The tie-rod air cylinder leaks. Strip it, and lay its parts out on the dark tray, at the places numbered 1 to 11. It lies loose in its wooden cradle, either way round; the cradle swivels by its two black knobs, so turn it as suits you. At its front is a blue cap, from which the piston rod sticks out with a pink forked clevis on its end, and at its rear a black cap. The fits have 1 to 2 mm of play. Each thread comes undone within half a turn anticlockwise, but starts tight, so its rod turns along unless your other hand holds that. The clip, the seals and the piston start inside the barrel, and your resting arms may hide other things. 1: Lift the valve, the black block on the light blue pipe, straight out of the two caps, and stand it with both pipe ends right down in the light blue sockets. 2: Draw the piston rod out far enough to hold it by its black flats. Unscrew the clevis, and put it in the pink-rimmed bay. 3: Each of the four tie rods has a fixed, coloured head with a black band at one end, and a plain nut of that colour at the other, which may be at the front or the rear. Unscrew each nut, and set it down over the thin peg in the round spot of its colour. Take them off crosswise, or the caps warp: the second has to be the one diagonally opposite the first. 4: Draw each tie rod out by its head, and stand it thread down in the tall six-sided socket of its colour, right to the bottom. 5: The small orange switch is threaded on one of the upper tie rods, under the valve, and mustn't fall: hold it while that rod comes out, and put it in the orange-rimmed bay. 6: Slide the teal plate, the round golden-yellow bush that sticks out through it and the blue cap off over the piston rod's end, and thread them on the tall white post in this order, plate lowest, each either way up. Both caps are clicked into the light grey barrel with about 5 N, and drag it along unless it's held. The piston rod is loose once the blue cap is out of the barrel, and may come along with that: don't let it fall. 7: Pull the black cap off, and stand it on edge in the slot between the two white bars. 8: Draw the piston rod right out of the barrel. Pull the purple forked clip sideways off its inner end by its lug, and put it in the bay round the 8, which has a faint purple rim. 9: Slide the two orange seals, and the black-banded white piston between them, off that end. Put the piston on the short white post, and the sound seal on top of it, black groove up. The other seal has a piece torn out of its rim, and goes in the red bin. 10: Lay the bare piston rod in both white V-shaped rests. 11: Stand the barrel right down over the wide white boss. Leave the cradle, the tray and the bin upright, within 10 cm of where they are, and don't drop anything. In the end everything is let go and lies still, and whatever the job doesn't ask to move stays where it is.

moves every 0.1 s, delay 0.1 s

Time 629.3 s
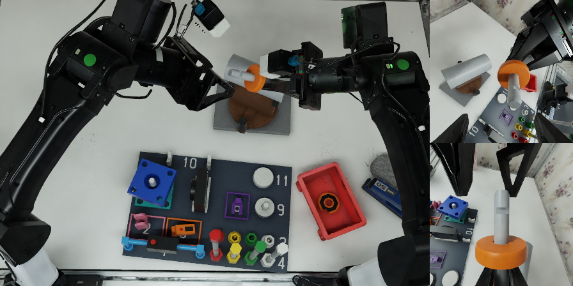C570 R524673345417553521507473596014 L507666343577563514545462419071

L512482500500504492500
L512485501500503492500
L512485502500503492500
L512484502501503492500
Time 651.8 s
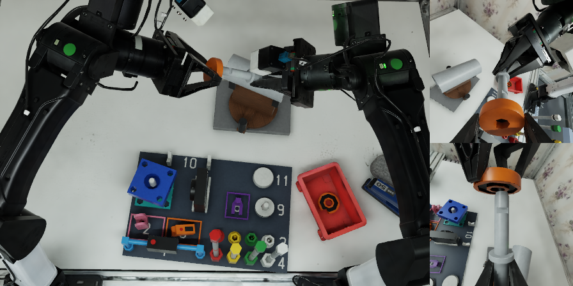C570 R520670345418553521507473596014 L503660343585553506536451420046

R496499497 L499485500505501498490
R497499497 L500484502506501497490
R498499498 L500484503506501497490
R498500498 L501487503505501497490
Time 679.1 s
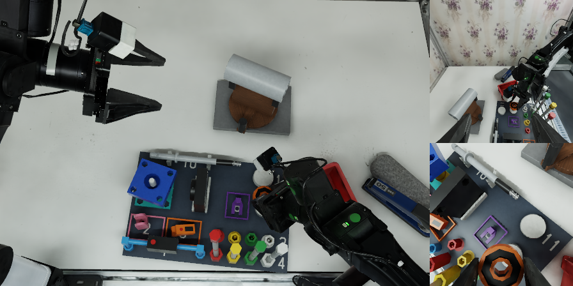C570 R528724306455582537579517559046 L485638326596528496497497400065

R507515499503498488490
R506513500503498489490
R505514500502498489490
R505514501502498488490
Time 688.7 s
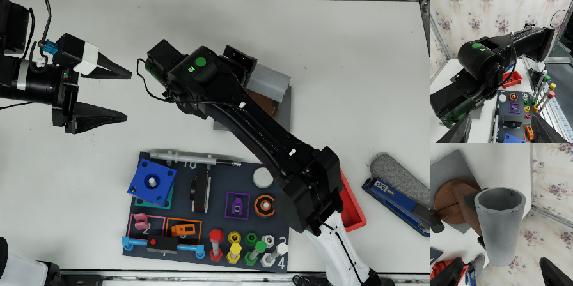C570 R519698359553568551530429563083 L471649327596528496497497400065

R500503500
R499503500
R499503500
R499502500
hold
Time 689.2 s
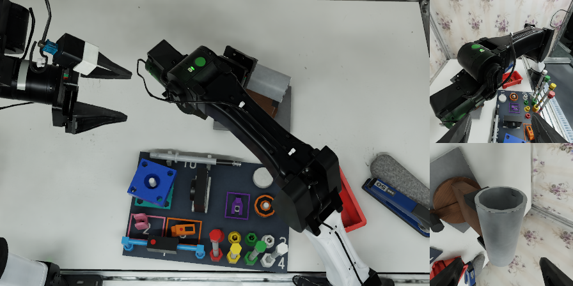C570 R519699359554568551530429564083 L471649327596528496497497400065

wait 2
R500504504
R500507508
R500511511
R500513513
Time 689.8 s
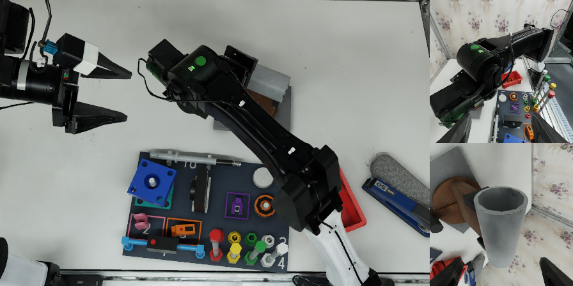C570 R520699360554568550530429564083 L471649327596529496497497400065

R500512513
R500509513
R502509511
R504511510
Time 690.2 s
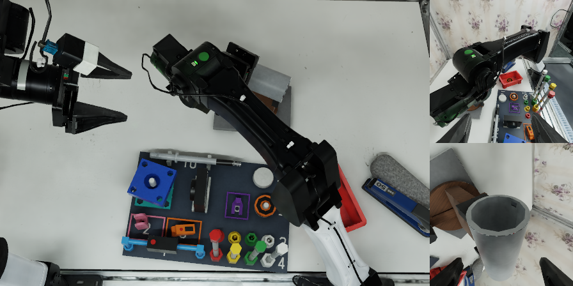C570 R521702363554568550531429563083 L471649327596529496497497400065

R504512509
R503509508
R501505507
R500504506502498502500
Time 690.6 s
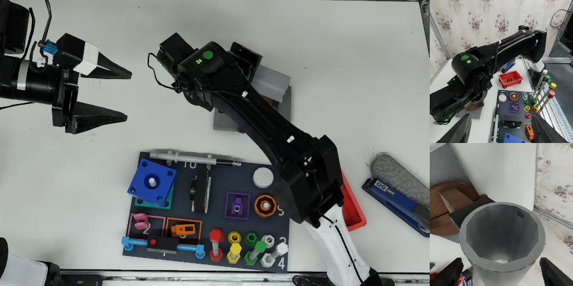C570 R523707366555568549530429564083 L471649327596529496497497400065

R501503505502498502500
R501501505502499502500
R500495505503499503500
R499491504503499503500
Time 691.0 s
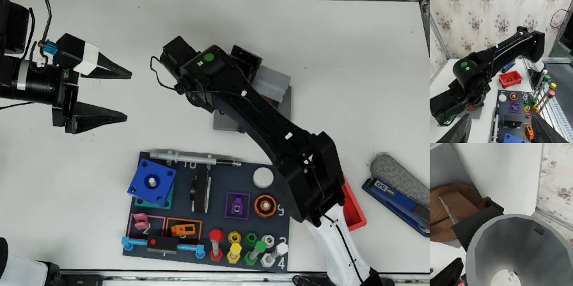C570 R524711367556568548528430565083 L471649327596529496497497400065

R499491502503499503500
R499491500502499502500
R499491500502499502500
R499490500502499502500
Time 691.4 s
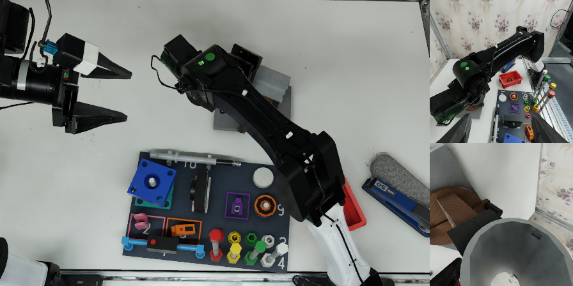C570 R524711367555568549529430565083 L471649327596529496497497400065

R500490499502499502500
R500491499502500502460
R500492499502500502460
R499496500501500502460
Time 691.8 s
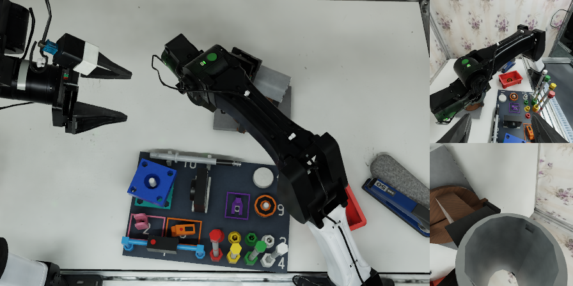C570 R524709368554567550529429564062 L471649327596529496497497400065

R499500499499500500460
R499500498500500500460
R499500499500500500460
R500500499
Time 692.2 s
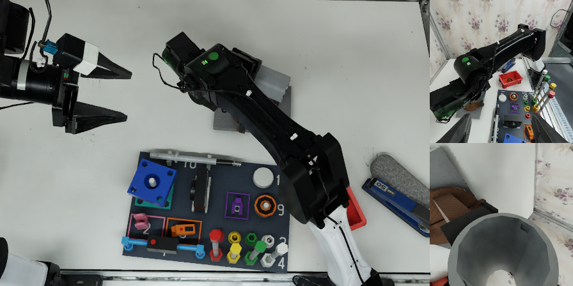C570 R524709368554567550530429564057 L471649327596529496497497400065

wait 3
R501496499
R501491498
R501485499
R500478499
R499468501
R500463503
R500472502502499503490
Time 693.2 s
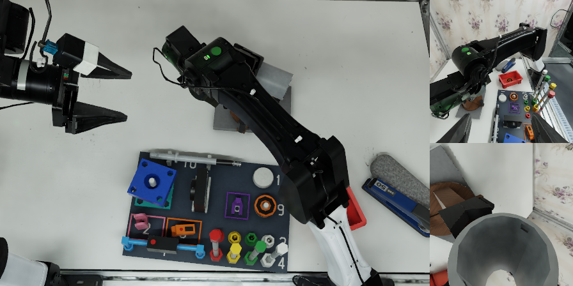C570 R524701367552569550531430564057 L471649327596529496497497400065

R501487500500497506490
R501498496498494510490
R499489494501492517490
R498478494506491524490
